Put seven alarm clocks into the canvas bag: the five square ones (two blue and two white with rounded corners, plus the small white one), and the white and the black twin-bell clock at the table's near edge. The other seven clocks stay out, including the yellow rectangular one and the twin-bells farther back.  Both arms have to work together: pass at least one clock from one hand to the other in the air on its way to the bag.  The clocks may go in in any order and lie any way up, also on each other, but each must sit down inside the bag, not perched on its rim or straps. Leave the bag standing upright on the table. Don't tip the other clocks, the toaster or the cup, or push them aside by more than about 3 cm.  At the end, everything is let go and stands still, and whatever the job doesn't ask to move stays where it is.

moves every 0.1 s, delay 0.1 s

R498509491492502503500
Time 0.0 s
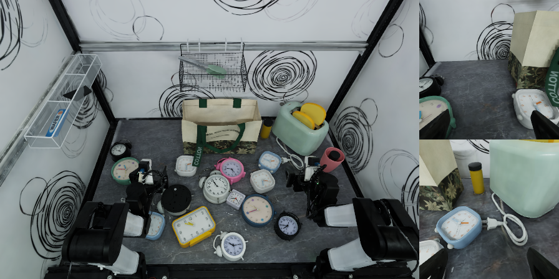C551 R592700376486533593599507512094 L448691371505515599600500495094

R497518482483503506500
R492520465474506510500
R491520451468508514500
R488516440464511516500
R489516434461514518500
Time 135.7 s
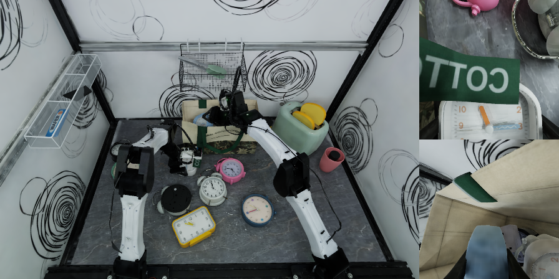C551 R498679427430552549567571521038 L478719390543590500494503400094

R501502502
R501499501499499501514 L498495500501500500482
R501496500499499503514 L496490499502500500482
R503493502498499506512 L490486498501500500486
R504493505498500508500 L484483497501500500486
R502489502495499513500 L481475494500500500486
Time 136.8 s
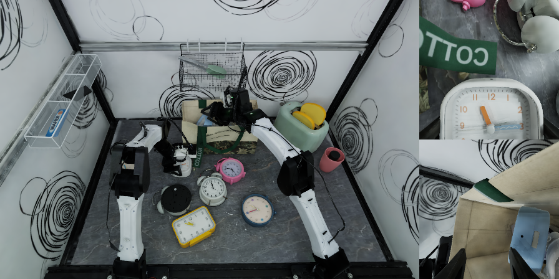C551 R498671426417538541546588510052 L473708386544590495495497400091

R506479491469498522500 L541408477509511486490
R508464489470498522500 L554407470509514481490
R508465490473499519500 L566412470512515478490
R509481492474500516500 L571415475515515477490
R510488494479501512500 L564427479515513479490
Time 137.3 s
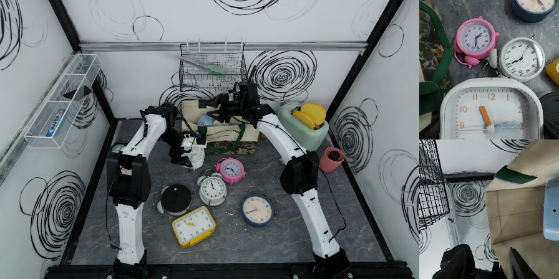C551 R499660422409528530523595481052 L492681377558581495479508403091

R511487493483501510500 L555435483514511481490
R511487491485501508500 L537449489511507485490
R511489490485501508500 L526457494510504489490
R513492488485502506500 L513468499508502492490
R515494486485503505500 L506474500507500495490
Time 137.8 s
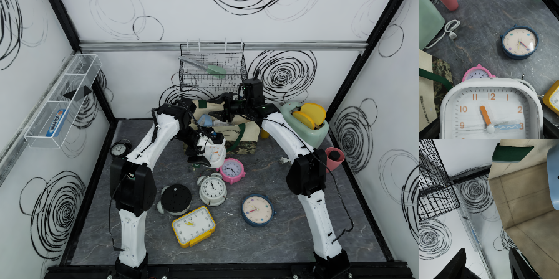C551 R501654417407525526514592462052 L506672372567574492471517406091

R518494487488505503500 L502480501505500496490
R520493487491507501500 L501484501503500497490
R522492487496507500500 L501484501503500497490
R523493487499508499500 L502483501504500497490
R527495479505509497500 L503484502504500497490
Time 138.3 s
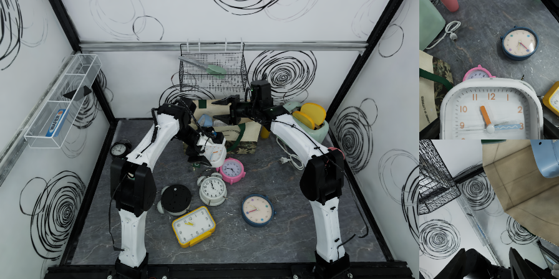C551 R507650408408526528511588453052 L506671372567573492471516406091

R531497472509510495500 L503484502504500497490
R533500463515511492512 L503484502504500497490
R533499460522510491512 L503484502505500497490
R530503462526510489506 L503486502504500497490
R528508467528510489500 L502489501503500497490
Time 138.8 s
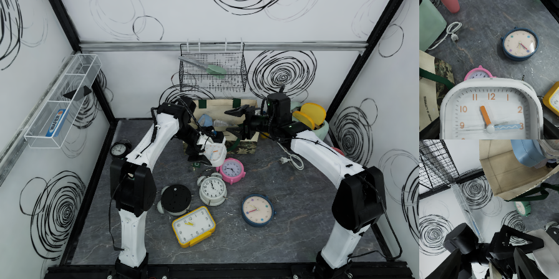C551 R520648389413528541513593465063 L507670372568573492471517406091

R522513470530510487500 L501489501503500498490
R520517471531511486500 L501491500503500498490
R514521470532511485500 L501493500
R510522470532511484500 L500495499
R498529484523508486500
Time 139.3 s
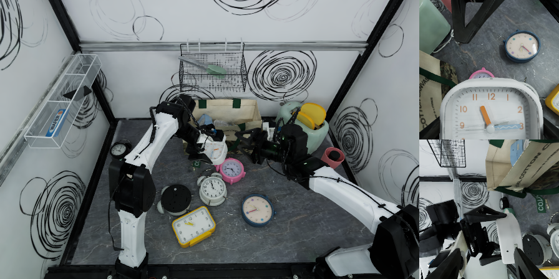C551 R526654369421523556526596498063 L507667372570572495471521407091

R489535499514506488500 L499503499
R485525514507504493500 L500505499
R484518518502502496500 L500505499
R491512516501502497500 L499504499
R495505513501502498500 L499503500
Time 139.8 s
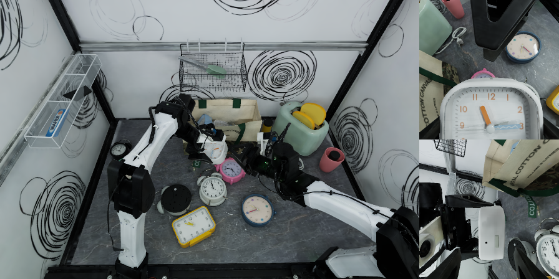C551 R521661368423523560534594507063 L507667372570571495471521407091

R497502510502502499500 L499502500
R498504509
R498506508
R498507508
R498507507
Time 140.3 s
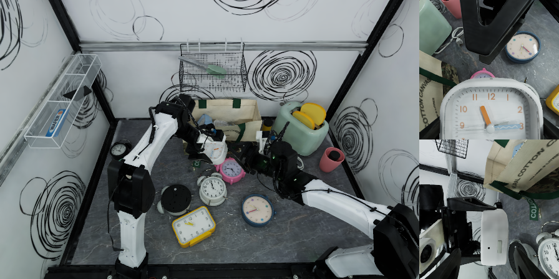C551 R521660369423522561533594509063 L507667372570571495471521407091

R499505505
R499501502
hold
hold
hold
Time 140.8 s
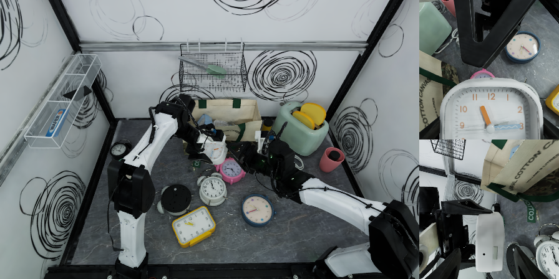C551 R520661370424522561535593509063 L507667372570572494471521407091

hold
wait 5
R496499505501500500500
R492496509502501501500
R488498513
R487500513
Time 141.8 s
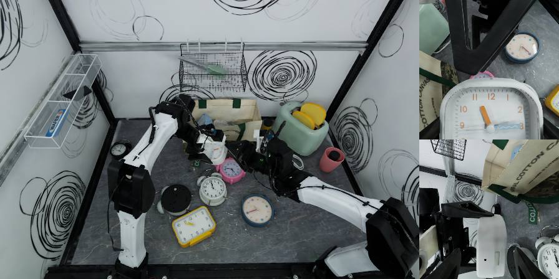C551 R518661372424522562534593509063 L507667372570572494471521406091

R488501513
R488502513502501500500
R490504511501501500500
R491507508500501499500
R495506505
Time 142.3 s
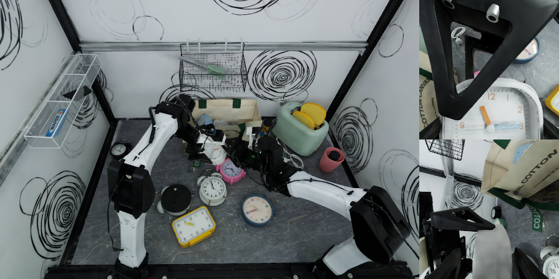C551 R513663376425522562535593509063 L507667372570572494471521406091

R498503503
R500499502
R501498502
R500498502
hold
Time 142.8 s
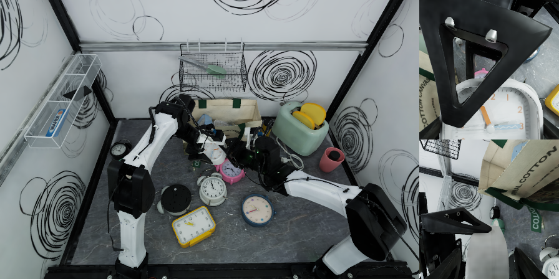C551 R513664377425523562536593509063 L507667372570572494471521406091

hold
hold
hold
R500501500500500500461
R500501500500500500461
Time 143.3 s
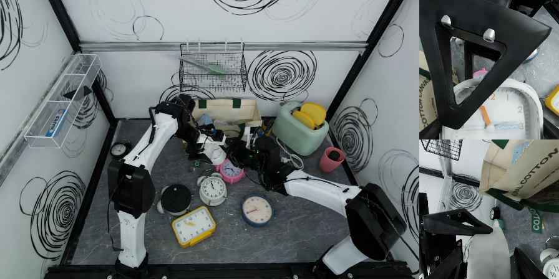C551 R513664377425523562536593509045 L507667372570572494471521406091

R501501500500500500479
R500499499500499500487
R500500499500499500487
R500499499500499500487
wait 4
L498502499498500501514
R499498499 L496502498
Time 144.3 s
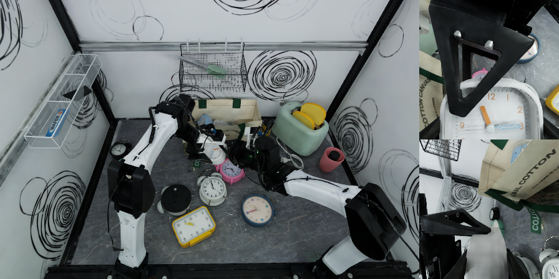C551 R513664377426523563536593509038 L507667372570572494471521407091

R499498499 L490488494499501500500
R500498499 L484474489501502500500
R501498500499499502490 L468465489507502499500
R502497501497499503490 L455464488510502498500
R506496505492500504490 L438472489515495500500
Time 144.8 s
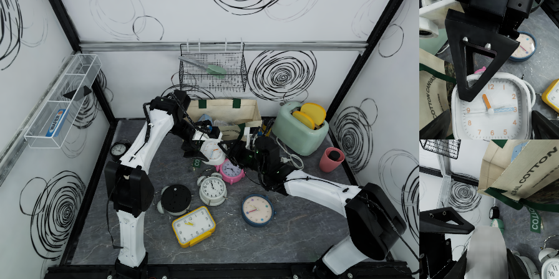C551 R512664377424523561536593509038 L500661372569572497471524408093

R511493512486503506490 L428474489520490503500
R522481532479508510490 L435478491516475504500
R530472547473512513490 L446480501513462504500
R532472557475514513490 L460483506508447497500
R531481558476515511490 L467483509506436490500
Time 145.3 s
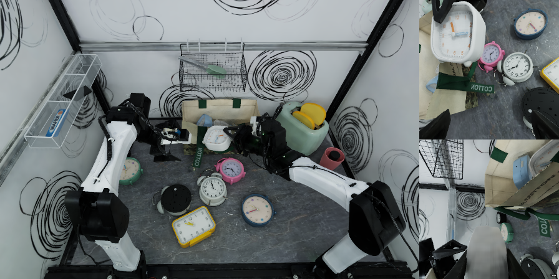C551 R520651391428524565524597492038 L476655367562573528500535406093

R521498542481510507490 L469479510508429479500
R513507530485507504490 L468473513511426471500
R506513514490504502490 L472472512515430461500
R501511507494503501490 L473472511519433453500
R500509503496502500490 L478477507520445453500
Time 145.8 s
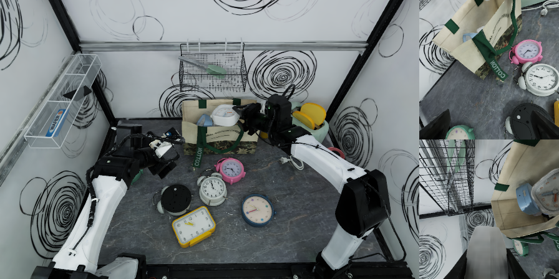C551 R525648404432528568518596478038 L467657363538557573575527440093

R499509502497502500490 L481478504521454456500
R499508503497503500490 L487485505516469468500
R500508504497503500490 L493494503509481478500
R501507504497502500490 L493492505507489487500
R500507503498502500490 L494490503507493492500
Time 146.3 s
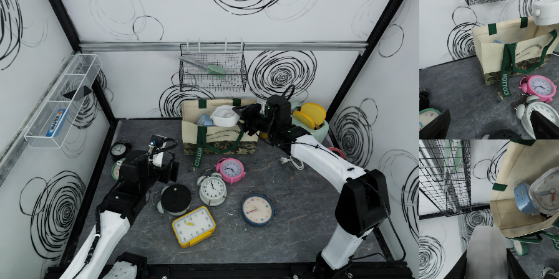C551 R525649404433529568518596477038 L466659362525541588596502471093

R501506503498502500490 L495487503507495495500
R501505503498502501490 L495488502507496497500
R501505503 L495489501507496498500
R500504503 L495489501507496498500
R500502502 L496490501506497498500
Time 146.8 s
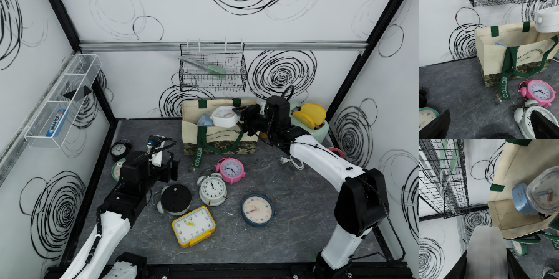C551 R525650404433530568517595475038 L465658362524537590597500474093

L497492501504498499500
L499495501
R500498500
R500498499
R500498500
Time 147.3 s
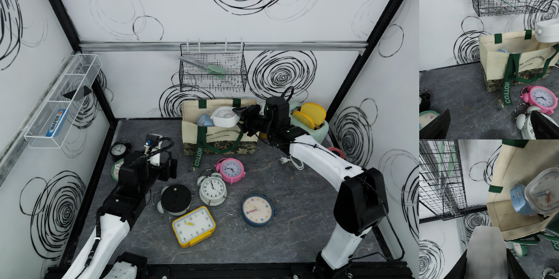C551 R526651404434531568517595474038 L464656363523534591597500476093

R500498499
R500498499
R500498500
R500498500
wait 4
R500509504498493496490
R501520508495486492490
R502523518495481489490
R508528525495479486490
R510527524496480486490
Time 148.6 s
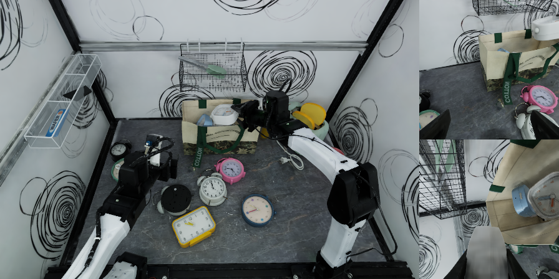C551 R525651410429533562524594477038 L464656363523534591597500476093

R508523518498481488490
R506521510499482489490
R504519506499483490490
R504520505499485492490
R505521504499487493490
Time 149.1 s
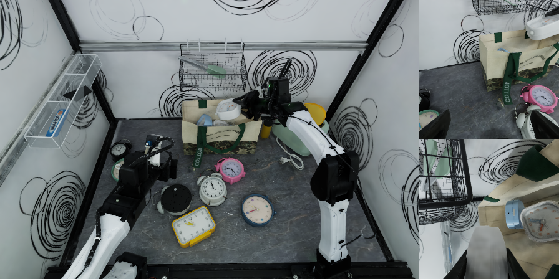C551 R528653422423539551538591487038 L464656363523534591597500476093

R505523503498488494490
R504522503499489494490
R502522503499489495490
R501523502499490496490
R500525502499490497490
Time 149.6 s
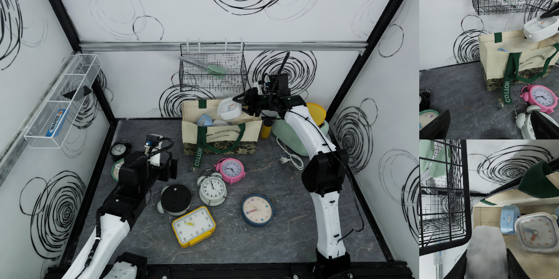C551 R528656427420541544545589499038 L464656362523534591597500476093

R500527502499491497490
R498526502500491497490
R497525501500491497490
R493524499501491497490
R489525497503490496490
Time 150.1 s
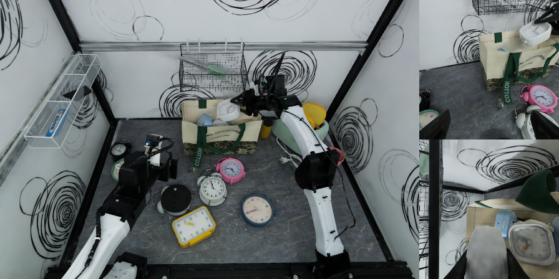C551 R527661430418541541547588507038 L464656362523534591597500476093

R488534498503491494490
R489542501504492492490
R489534498503493493490
R489523496504494494490
R493515496502496495490
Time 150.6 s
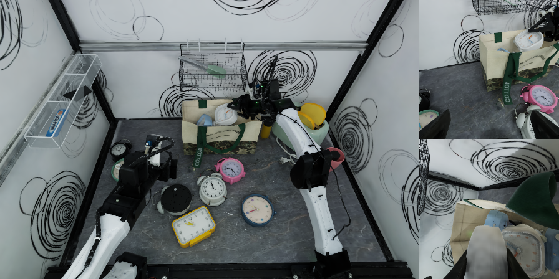C551 R523668431418543538552583518038 L464656362523534591597500476093

R497512497500498497490
R500511497499499497490
R500511497498499498490
R500511496498499498490
R500509496498499499490
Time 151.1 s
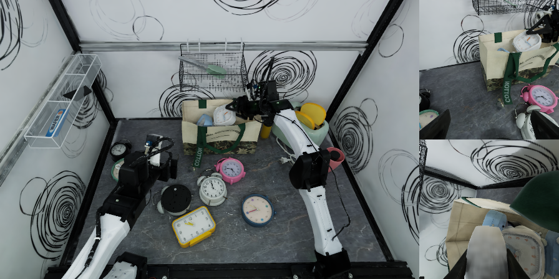C551 R523670431419544538554582520038 L464656362523534591597500476093

R500506496
R500496497
R500490498
R500490498
R500491498
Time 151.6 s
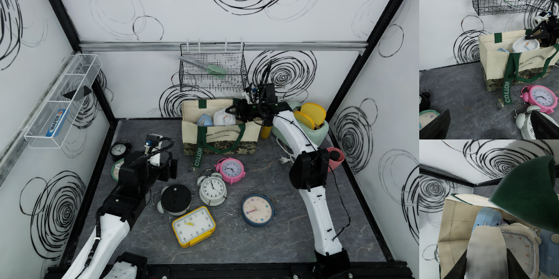C551 R523674431419546536554582518038 L464656363523534591597500476093

R500491498
R500492498
R500495498
hold
R500503499
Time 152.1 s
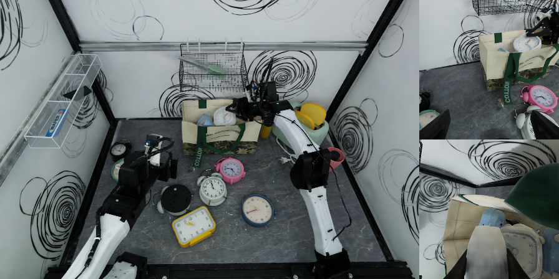C551 R523671430419545537554582520038 L464656363523534591597500476093

R499505500
R500505500
R499504500
R500504500
R499502500
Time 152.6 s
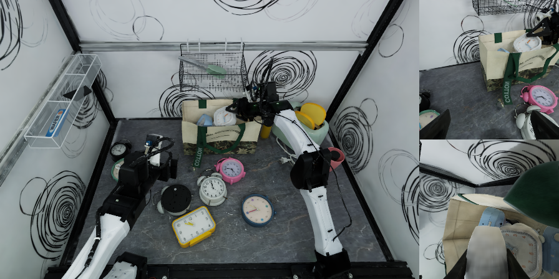C551 R523671430419545537554582519038 L464656363523534591597500476093

R500501501
hold
hold
R502496501500501500514
R503492501500502499514
R507490503501504499512
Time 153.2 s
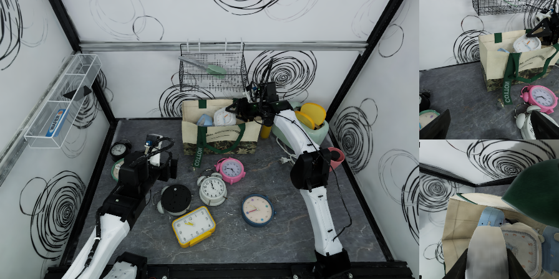C551 R523671430419545537554582520051 L464656363523534591597500476093

R510492505500505499500
R514498507498507499500
R517496508498508499500
R517492506499509499500
R519489506500509499500
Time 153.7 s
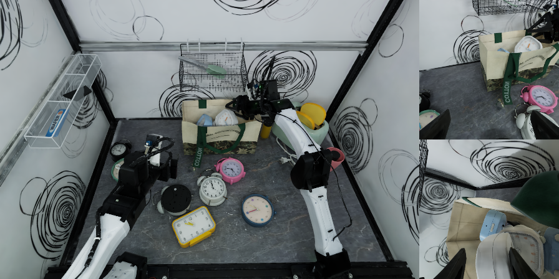C551 R524668431420545540555582518052 L464656363523534591597500476093

R520486505501509499500
R519483506503509500500
R519485505503509499500
R519487505504508498500
R519488504505508496500
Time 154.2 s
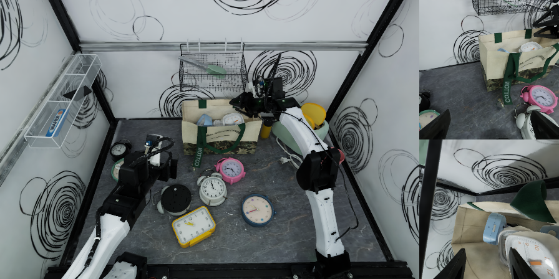C551 R528662430423543547556581517052 L464656363523534591597500476093

R520490504506507494500
R523489501508507492500
R524486499511506490500
R525486496512506489500
R525484495514506488500
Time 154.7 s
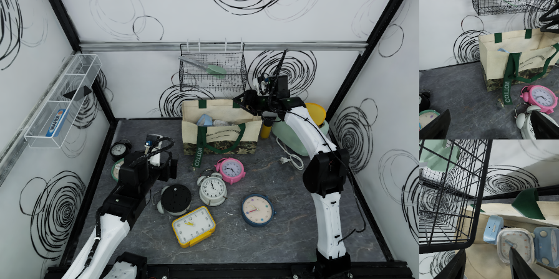C551 R532656428428544554562575521052 L464656363523534591597500476093

R527486491514507487500
R529489489515507487500
R531490481516508485500
R533490476519508483500
R540493460521510478500
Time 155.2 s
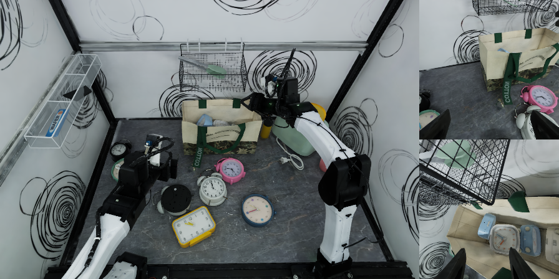C551 R540652418437545563573562529052 L464656363523534591597500476093

R545494448524511475500
R551499434524512472540
R554502429524512471540
R553507427521512471523
R553512428519512472500
